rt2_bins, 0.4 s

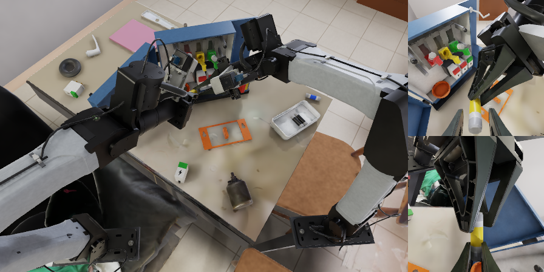R 316 33 219, -18 93 -32, 70 35 63, 13. L 292 56 235, 67 -56 -49, -64 -77 0, 32. Camera -60 53 693, 46 -5 -88, -6 -100 2

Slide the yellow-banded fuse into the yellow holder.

0 128 128 128 128 128 128 255 128 128 128 128 128 128 167
